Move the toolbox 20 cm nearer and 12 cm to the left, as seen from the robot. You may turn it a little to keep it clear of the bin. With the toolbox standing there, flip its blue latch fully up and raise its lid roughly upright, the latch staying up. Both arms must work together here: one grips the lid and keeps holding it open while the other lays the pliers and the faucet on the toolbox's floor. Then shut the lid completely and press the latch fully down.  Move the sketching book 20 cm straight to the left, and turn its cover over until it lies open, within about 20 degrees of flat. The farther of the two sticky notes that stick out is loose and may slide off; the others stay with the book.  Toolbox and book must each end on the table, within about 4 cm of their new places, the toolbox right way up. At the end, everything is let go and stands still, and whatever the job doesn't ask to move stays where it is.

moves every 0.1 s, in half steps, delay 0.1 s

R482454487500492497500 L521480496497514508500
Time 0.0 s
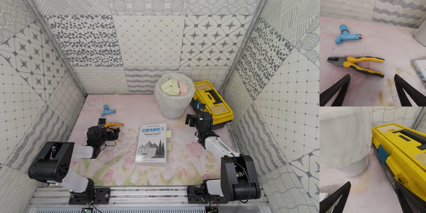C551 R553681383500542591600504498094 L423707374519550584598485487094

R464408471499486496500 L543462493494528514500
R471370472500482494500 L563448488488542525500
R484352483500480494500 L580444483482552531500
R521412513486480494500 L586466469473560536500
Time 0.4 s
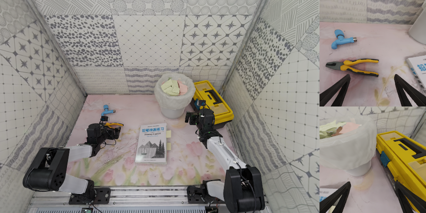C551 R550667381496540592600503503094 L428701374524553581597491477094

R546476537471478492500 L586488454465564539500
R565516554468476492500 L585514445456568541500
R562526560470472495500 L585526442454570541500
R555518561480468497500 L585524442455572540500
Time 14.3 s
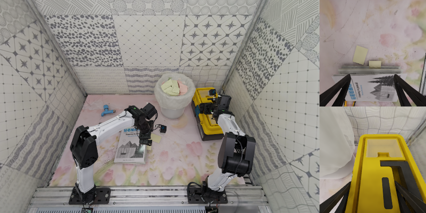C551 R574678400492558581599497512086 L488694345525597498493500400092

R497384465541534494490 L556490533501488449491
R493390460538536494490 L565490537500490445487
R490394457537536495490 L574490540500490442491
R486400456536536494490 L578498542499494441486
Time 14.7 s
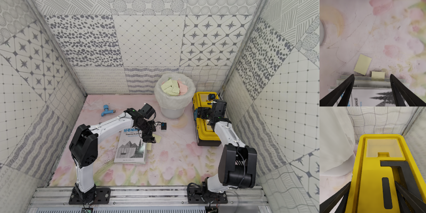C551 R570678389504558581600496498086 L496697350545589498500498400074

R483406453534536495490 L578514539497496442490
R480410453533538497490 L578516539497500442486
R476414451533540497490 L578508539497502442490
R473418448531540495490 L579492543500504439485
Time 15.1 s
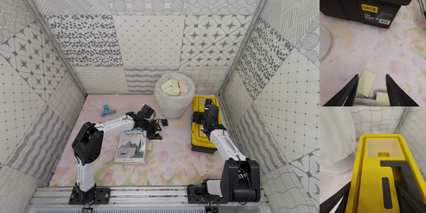C551 R563677380514559580599496485086 L506701355565576498503495400056

R472424447530542497490 L581482545503506436490
R479426451528538495490 L579474546505510435491
R487428460527538494490 L581470548506514437500
R506428480530532494490 L579470546507518438500
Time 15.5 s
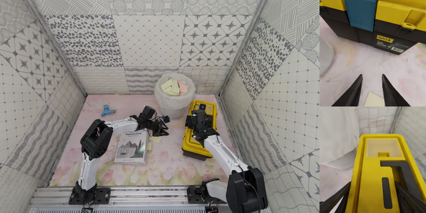C551 R553677371523559578597496474086 L517703362583556497501493400042

R518430499533526494490 L579464549510522438500
R522450506528518495490 L575460545510524441500
R520470509523514495490 L568464537510526447500
R516492502513512493490 L556466527510526455500
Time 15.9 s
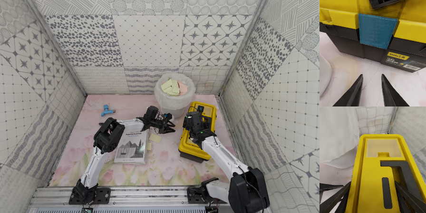C551 R551677369526558577595496470086 L529704369594534490491494401041

R514508498504510493490 L543468517508524462500
R513514493500508494490 L528470509508518471500
R512526489495508494490 L514474503506512480500
R512536486492506494490 L506478500507508487500
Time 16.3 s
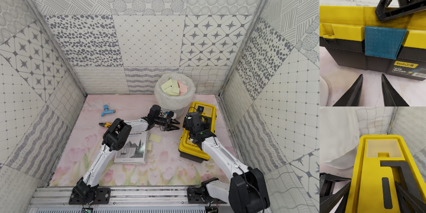C551 R551677369527557578595496470086 L536702372596519481482497402041

R510540485489506494490 L503480500506504492500
R510540485489506494490 L501484501507502493500
R512540483489506494490 L501488501506502495500
R510534485492506494490 L501490501506502495500
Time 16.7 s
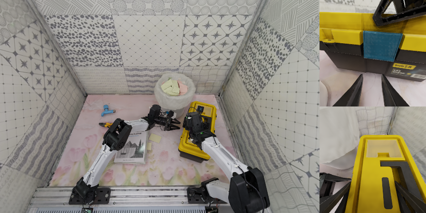C551 R551677369527557578595496470086 L536701372597516480480498402041

R510528488493506496490 L501490499504502496500
R512522489496504496490 L502492496504502496500
R510516490497504497490 L502492496
R510510493500504497490 L500494494503502497500
R509506495 L499494496
R507506493 L499494496
R506506495 L499494496
R506506495 L499494496
R509506495 L497494497
R509506495 L499492499
R509506495 L499492499
R506506495 L499492499
R506506495 L499492499
R506506495 L499492499
R509506495 L499492499
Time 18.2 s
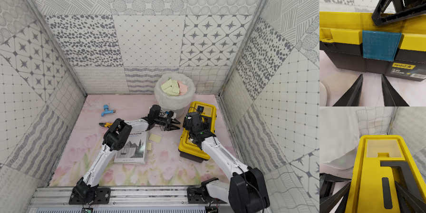C551 R551677369527557578595496470086 L536701372597516479480498402041

R509506495 L500492497
R509506495 L501492499
R507506493 L500492500
R507506493 L500490503
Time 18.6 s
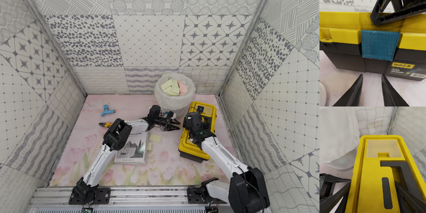C551 R551677369527557578595496470086 L536701371597516479479498402041

R507506496 L501492501
R509506495 L501492501
R509506495 L501492501
R503504497500502500490 L521498491499504501500
R500500500500500500490 L545504477496508504500
L559506472496510504500
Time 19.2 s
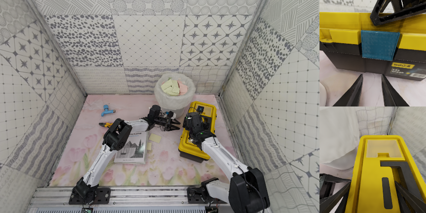C551 R551677369527556578595496470086 L536701371596516479479499402041

L569516462496510504500
L543522467490508495500
L515516481486506488500
L500496497488502478500
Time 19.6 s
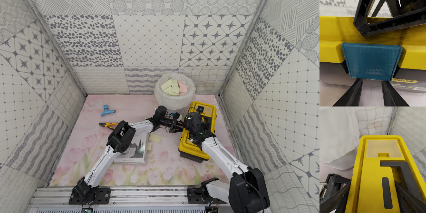C551 R551677369527556578595496470086 L545700366595513473473499404040

L499482501489500474500
L500464503494498476500
L498444504498498480500
L497420506503498480500
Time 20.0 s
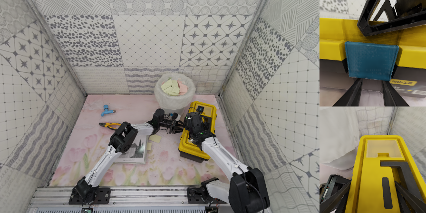C551 R551677369527556578595496470086 L545699366596503472473495404040

L500394508511498479500
L501384510513498479500
L502374511516496476500
L492374515519494477500
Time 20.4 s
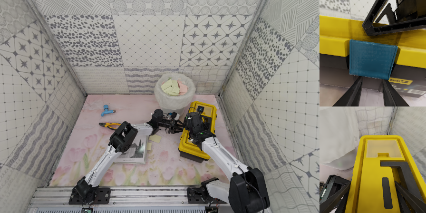C551 R551677369527556578595496470086 L543698366596501472472489405040

L481370521521494475500
L474368522522494477500
L474366519523496478500
L477362519522496479500
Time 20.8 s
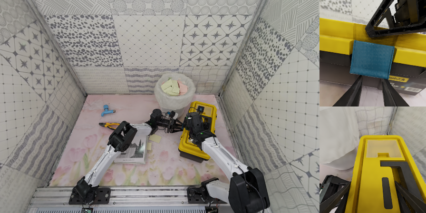C551 R552677369527556578595497469086 L540697367596500472472488405040

L480366516520496481500
L491380505516498485500
L499412501509498492500
L503422500507498493500
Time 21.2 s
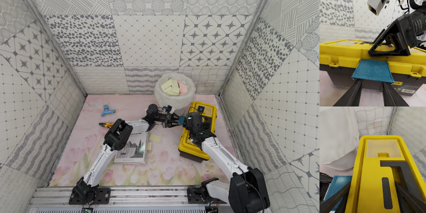C551 R552677370527556578595497469086 L537685370596496474473495404040

L503410500507498493500
L503412500509498492500
L503410500510496490500
L506440503512500489500
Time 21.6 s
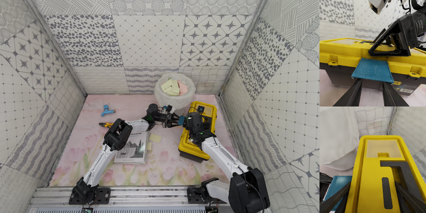C551 R552677370527556578595497469086 L537686370596498473473491404040

L508470503513502488500
L511482503513502488500
L514500503513506488500
L516520502510506490500
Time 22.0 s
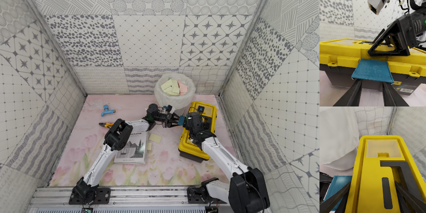C551 R552677370527556578595497469086 L537686370596497472472493404040

L524528494506506495500
L530532485501506499500
L535530481500506500500
L530518485
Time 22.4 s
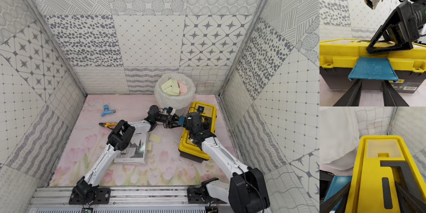C551 R552677369527556578595497469086 L539689369594495468467498405040

L529514492500500500500
L525514501499496501500
L527516505499492501500
L530520505497492503500
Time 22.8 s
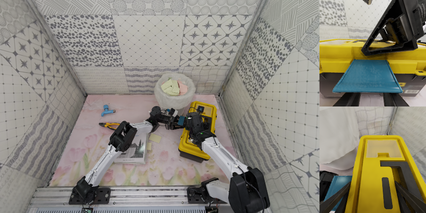C551 R552677369527556578595497469086 L542689367594494465465499406040

L528520506497492503500
L524518508497492503500
L517518509497492503500
L514516509497492503500
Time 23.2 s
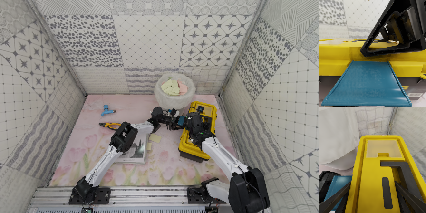C551 R552677369527556578595497469086 L544690366594495465465499406040

L514516509497492503500
L510512507499494501500
L504508504500498500500
L503506503
L503506506
L503506506
L503506506
L504506507
L504506507
L504506507
L504506507
L504506507
L503506506
L504506504
L504506504
L503506506
L504506504
L503506503
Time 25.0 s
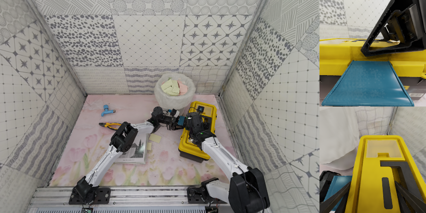C551 R552677369527556578595497469086 L544690366594495466466499406040

L503504503
L501504504
L501504504
L501504504
L503506503
L510508502500498500516
L518508499500498500516
L518508499500498500527
L516508496499498501519
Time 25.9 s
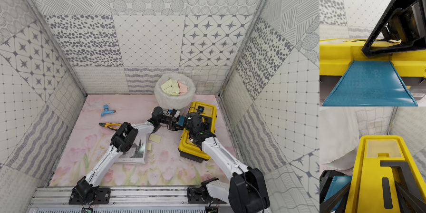C551 R552677369527556578595497469086 L544690367594494466466500406058

R501482501507500516490 L511522495499498501513
R503464503513500529490 L511536495499498501513
R503448500520498544490 L511534495499498501513
R504434502527500557490 L510534496497498503513
